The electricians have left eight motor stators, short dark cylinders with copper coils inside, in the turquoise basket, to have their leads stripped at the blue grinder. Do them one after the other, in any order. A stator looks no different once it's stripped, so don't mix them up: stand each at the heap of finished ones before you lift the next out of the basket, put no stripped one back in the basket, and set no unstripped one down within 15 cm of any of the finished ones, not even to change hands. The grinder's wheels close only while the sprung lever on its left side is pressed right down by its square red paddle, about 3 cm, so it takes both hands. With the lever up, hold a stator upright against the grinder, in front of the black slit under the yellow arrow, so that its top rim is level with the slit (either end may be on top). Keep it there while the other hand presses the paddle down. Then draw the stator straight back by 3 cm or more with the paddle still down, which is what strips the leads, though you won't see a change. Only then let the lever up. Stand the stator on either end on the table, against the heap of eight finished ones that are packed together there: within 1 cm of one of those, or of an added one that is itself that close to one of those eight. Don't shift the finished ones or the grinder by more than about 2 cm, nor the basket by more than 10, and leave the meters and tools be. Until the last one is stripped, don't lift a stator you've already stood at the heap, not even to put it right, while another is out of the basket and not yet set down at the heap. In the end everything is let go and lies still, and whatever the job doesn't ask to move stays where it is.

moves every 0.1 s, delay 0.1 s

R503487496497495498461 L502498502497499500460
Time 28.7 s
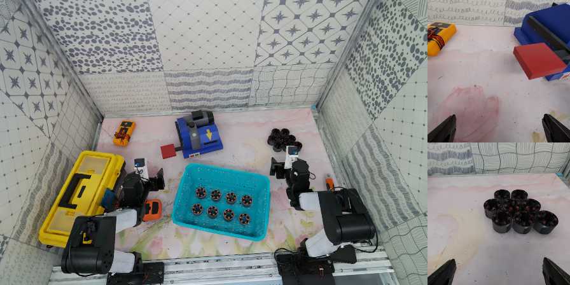C556 R569731386498542591600502502093 L427730374506544590600492497093

R506474491495490496461 L504495505493499500460
R507461488493486495479 L505492507491498501460
R503456488492482494500 L505487509490497501460
R494467482488479493500 L504491506489496501460
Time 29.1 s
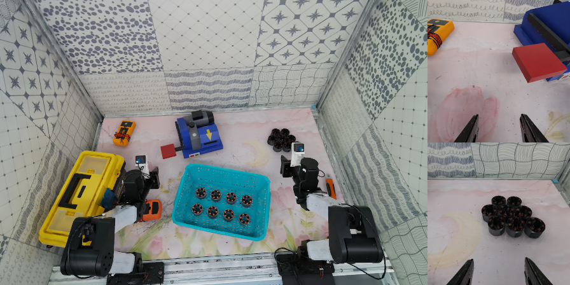C556 R573721384494542591600499507055 L428728376506548587600492497036

R489478474484478493500 L503497504486496501480
R480486467483478493500 L503499503486495501500
R473488464483478493500 L503499503486495501500
R466494462484478494500 L504500503485496501500
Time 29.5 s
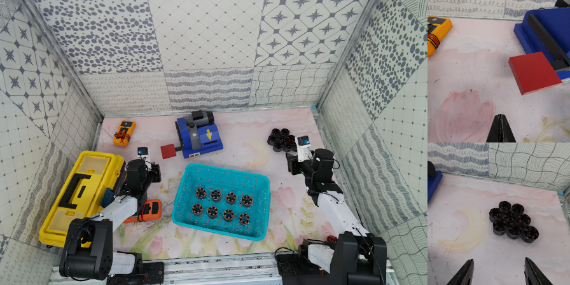C556 R573709379483550585597493523055 L430725379505556583600492500002

R462500462485479494500 L503502502484496501500
R457506463486479494500 L503504502484496502500
R457508465487480493500 L504505501484496502500
R460506468489481493500 L504505501484496502500
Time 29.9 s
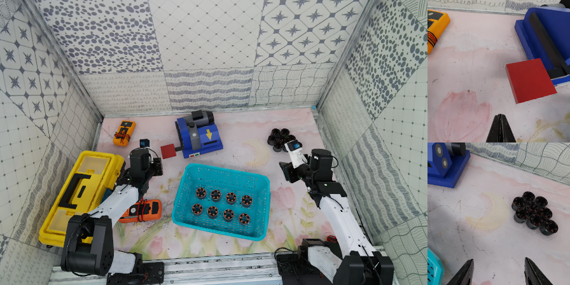C556 R562709369471562573590491543055 L431722382503565576600492503002

R463504470490482493500 L504505502484495502500
R465502471491483492500 L504504502485495502500
R466502472491484492500 L504504502485495502500
R467502472492484492500 L504504501485496502500
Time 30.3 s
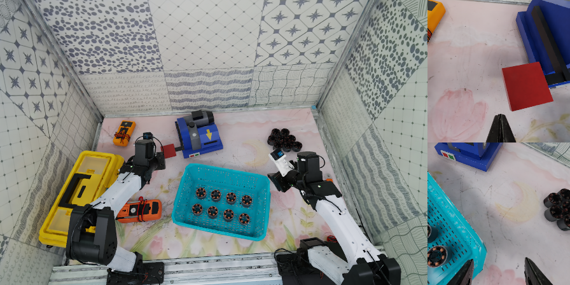C556 R549712359462571559579491561055 L434722385501573568599492506002

R468502472492485492500 L504504501485496503500
R469504472491485492500 L504504501485496503500
R468505473491485491500 L505505500484496503500
R469508475491486491500 L504505500484496503500
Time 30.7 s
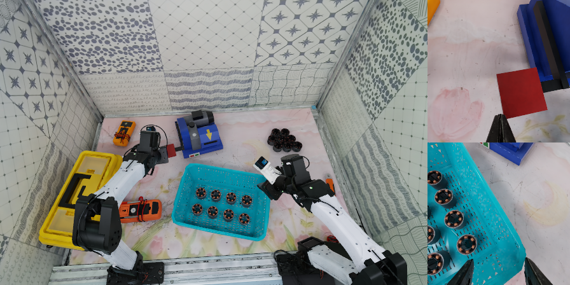C556 R538713350457578546566492575055 L436721389500581559599493509002

R469510475491486491500 L504506499484496503500
R469510476491486492500 L504507498484496503500
R469510477491487492500 L504507498484496503500
R468511478491487493500 L504507498484496503500
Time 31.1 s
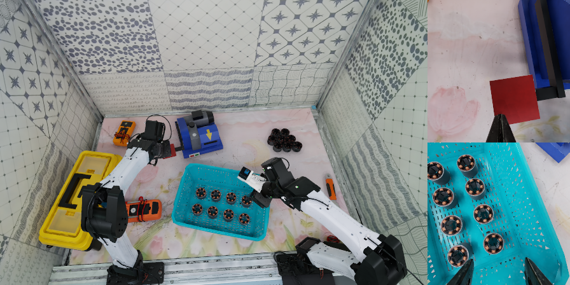C556 R527717342457585531550494586055 L438721392499587549599494512002

R468512479491487493500 L504507498484496503500
R471512481492488493500 L503508497485496503500
R475510484493489494500 L503508495486496503500
R479507486495491495500 L502508493487497503500
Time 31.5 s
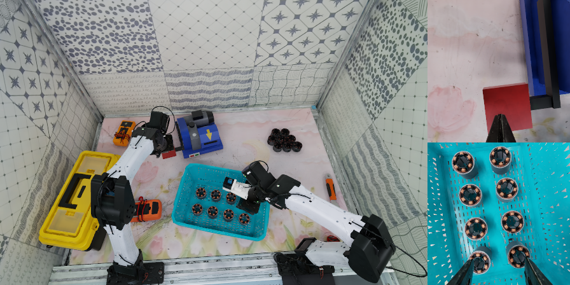C556 R516722335460590517536498593055 L440721396497592540599496516002

R487503491496494497500 L501507491489498503500
R489502492498497498500 L501506492491498503500
R490501493 L502506493493499502500
R488502492 L503506496494499502500
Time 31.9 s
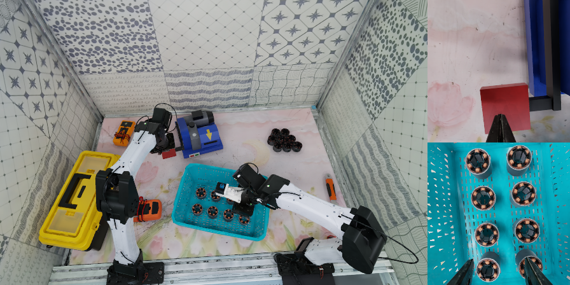C556 R512724332462592512530500595055 L441721396496594534598498518002

R489502495 L502506496495499502500
R490502497 L502505497495499502500
R491502498 L502505497495499502500
R490502497 L503504498496499502500
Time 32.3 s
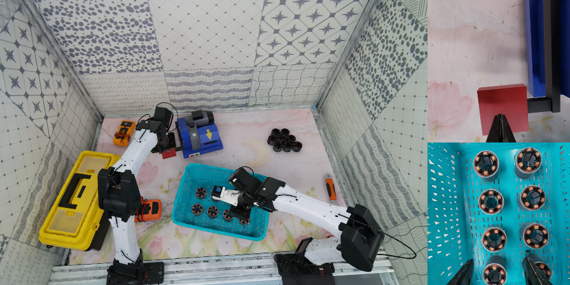C556 R509725330462592511529501596055 L441722397496595532598498518002

R491503497 L503505497496499502500
R493502498 L501505496496499502500
R496501499 L500505496496500502500
R498500499 L499504495496500502500
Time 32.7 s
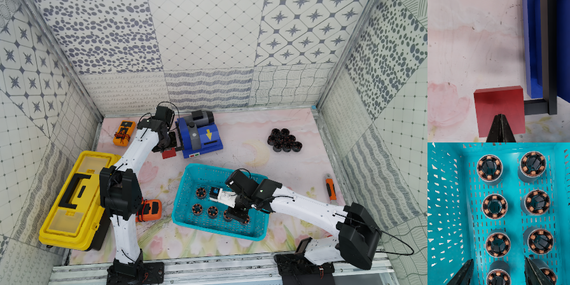C556 R507726329462592511530501596055 L442722397496595531598498518002

L499504495496500502500
L499504496497500502500
L499504496497500502500
L500503497
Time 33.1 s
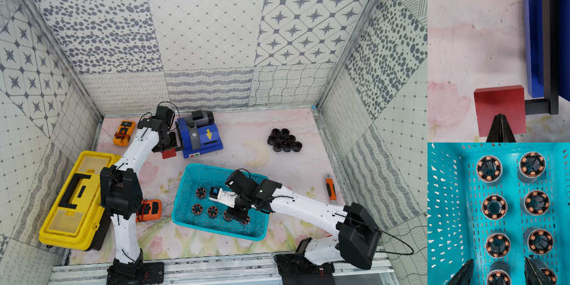C556 R507726329462592511530501595055 L442723397496595530598499518002

L500501498
hold
hold
hold
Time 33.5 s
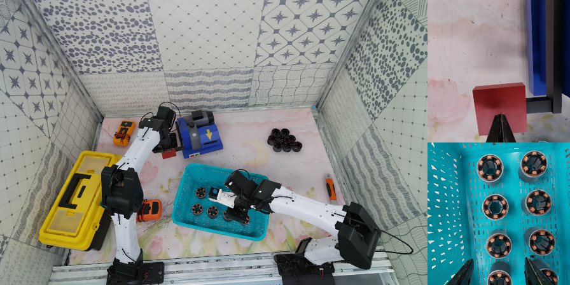C556 R507727329463592511530500595055 L442723396495596528598500518002

hold
hold
hold
hold
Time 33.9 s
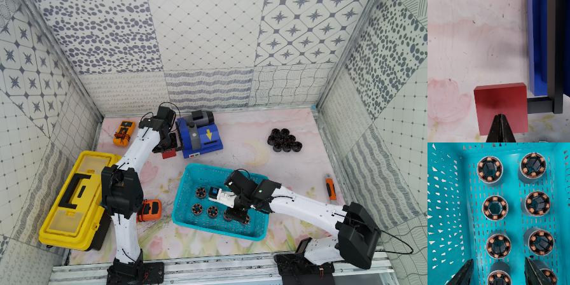C556 R507726329463592511530500595055 L442723396494596528598501518002

hold
R500513500498501501500
R499526500496503501500
R499525500497503501500
R500528499496503502500
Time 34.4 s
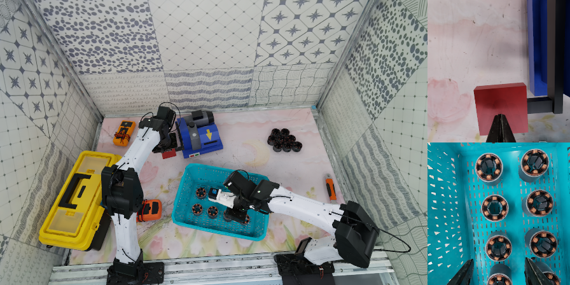C556 R507730329464593510531501595055 L442723396494596528598501518002

R499524500497503504500
R498525500497503504500
R498520499497502503500
R497516500498501503500
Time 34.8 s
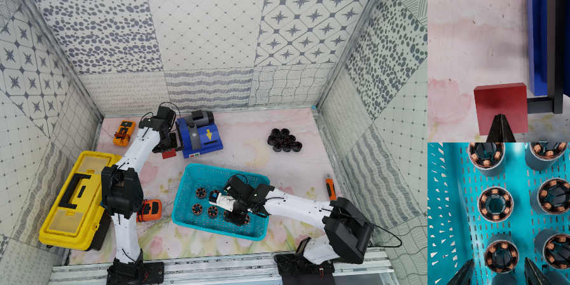C556 R507737328465593508533504594055 L442723396494596528598501518002

R498513501499501504500
R500515499499500503500
R501515498
R500514499
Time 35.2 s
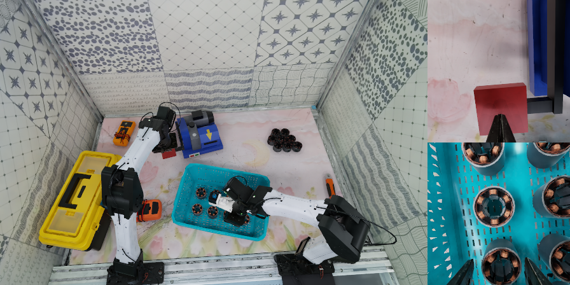C556 R506740328464593508533504594055 L442723396494596528598501518002

R500513499
R500514498
R501512498
R501509498
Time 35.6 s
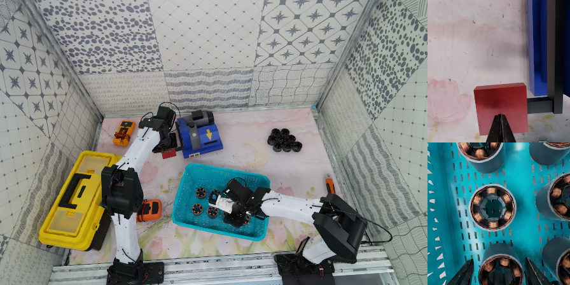C556 R506743328463593509533504594055 L442723396494596528598501518002

R502506498
R502505498
R503506497
R502504498
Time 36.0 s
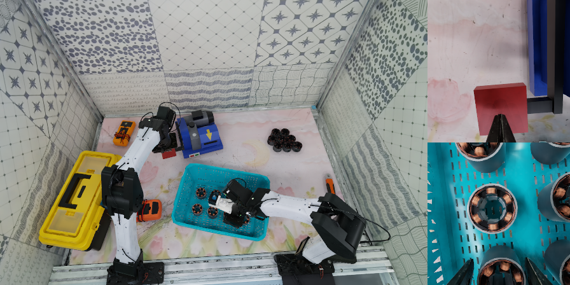C556 R506745328463592508533505594055 L442723396494596528598501518002

R501502499
hold
hold
hold
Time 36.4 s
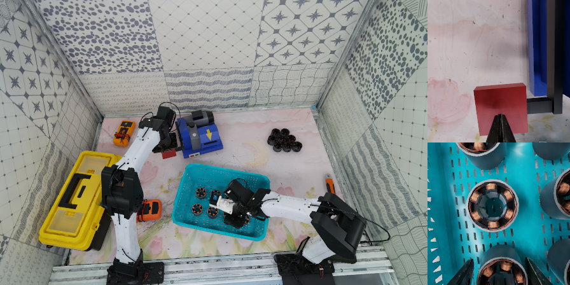C556 R506745328462592507533506594055 L442723396494596528598501518002

hold
R500500500500500500478
R500500500500500500478
R500500499500500500488
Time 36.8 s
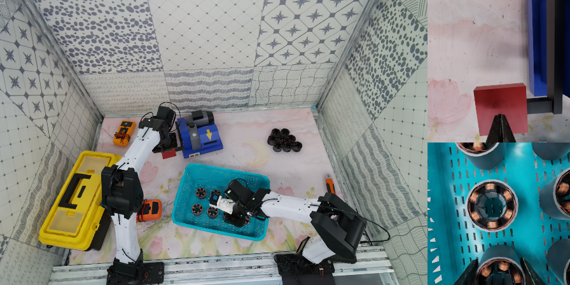C556 R506745328461592508534506594044 L442723396494596528598501518002

R501501500500500499492
R501500500500500499491
R501500500500500499491
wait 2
R501492500
R501484500
R501470500
R499457502
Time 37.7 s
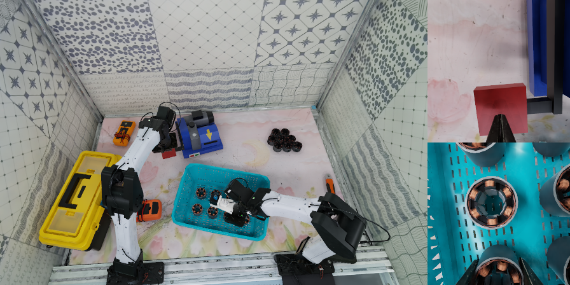C556 R507745327463593506534507594042 L442723396494596528598501518002

R497447511503504503490
R497445517504508503490
R501451523503513501490
R504456527502516500490
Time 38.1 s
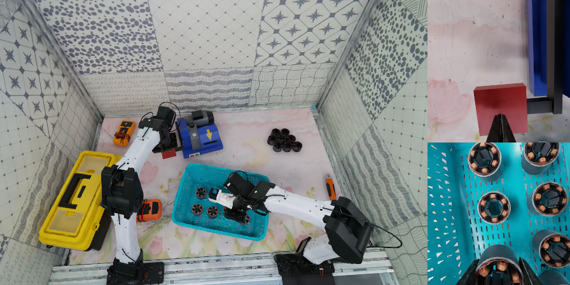C556 R506733329463593507536507593042 L442723396494596528598501518002

R506458530502517500490
R506459531503517500490
R505462531502517500490
R504464532502518499490
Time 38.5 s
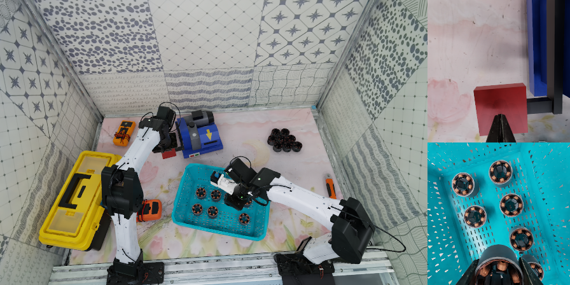C556 R507721338465592514550506586042 L442723396494596528598501518002

R503467535502518499490
R502468537502518499490
R501471539502518499490
R499474541503518499490
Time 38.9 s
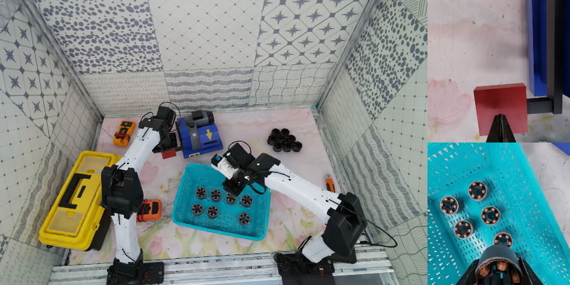C556 R507712349469593520564505577042 L442723396494596528598501518002

R498478542503518500490
R497481543503518500490
R495484544503519500490
R494486545504519500490
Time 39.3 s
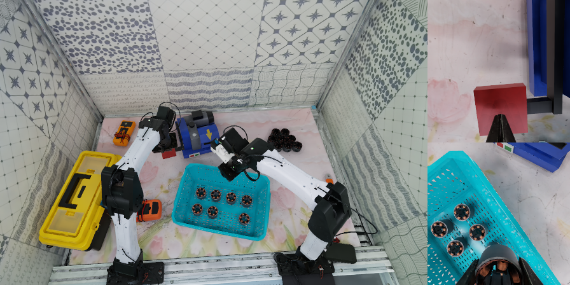C556 R505708361474593524575504566042 L442723396494596528598501518002

R493490546504519500490
R493493546504519500490
R492497545504519500490
R492501543504519499490
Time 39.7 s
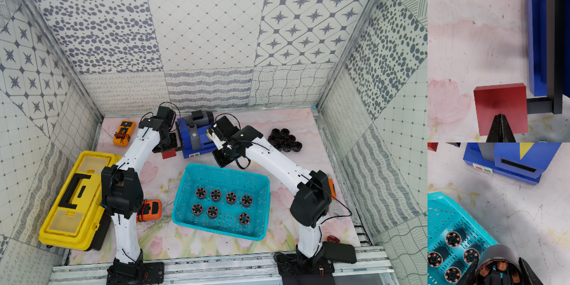C556 R501708374479593529585503552042 L442723396494596528598501518002

R492509538504519499490
R491515534505519499490
R493519525505517499490
R493517521506514500490
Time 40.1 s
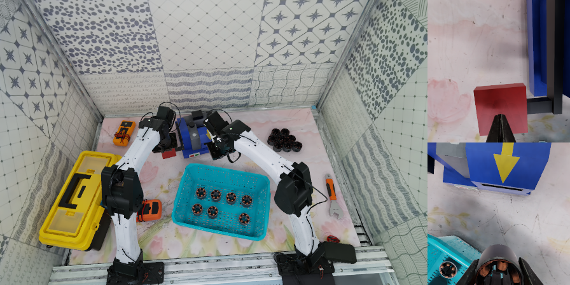C556 R498716384487594530593501538042 L442723396494596528598501518002

R491511518507511502490
R491502515508508502490
R492503514507505502490
R493505514506503501490
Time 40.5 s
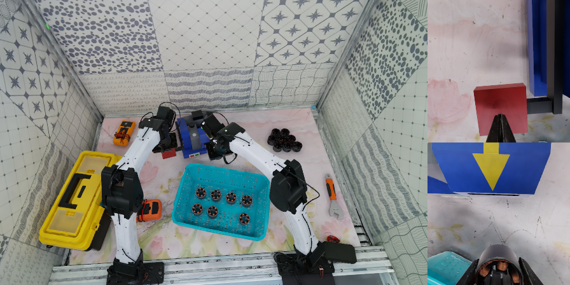C556 R497721387490594532596501529042 L442723396494596528598501518002

R493507514506503501490
R494507514505502500490
R495505514505502500490
R496503514505502500490
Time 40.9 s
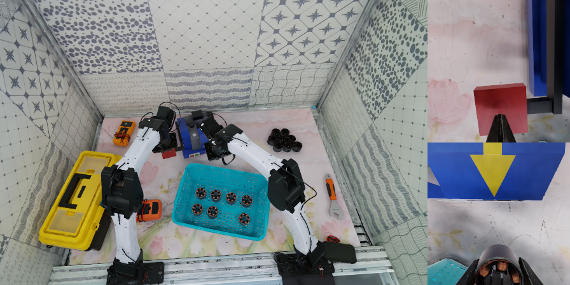C556 R496725389490594533596501528042 L442723396494596528598501518002

R496500515506502501490
R495497515506502501490
R496494515507502501490
R497493513506502501490
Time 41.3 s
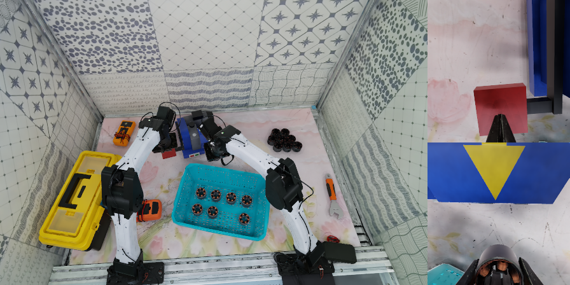C556 R495728389491594532596500528042 L442723396494596528598501518002

R497490513507502501490
R498489513507502501490
R498489513507502501490
R498490512506502501490
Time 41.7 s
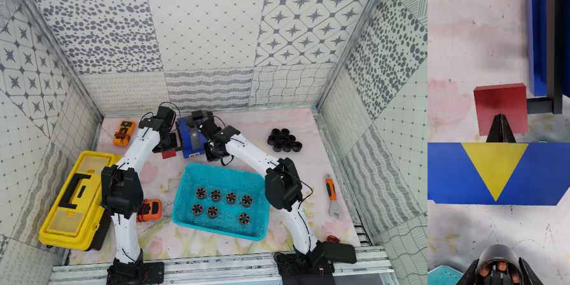C556 R495729390491594532596500528042 L442723396494596528598501518002

R498490511506502501490
R498492508504501501490
R499495505
R499497502
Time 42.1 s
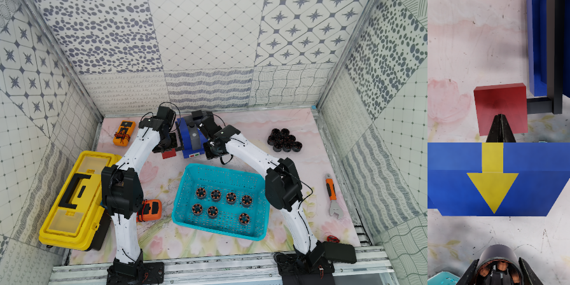C556 R495727392490593537596499527042 L442723396494596528598501518002

hold
hold
hold
hold
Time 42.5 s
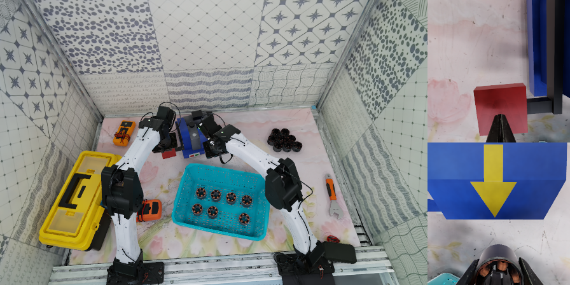C556 R494726393490592538596500526042 L442723396494596528598501518002

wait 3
R499506504
R497511509500501500490
R495515513 L500501500
R494517514501501500490
R496511513
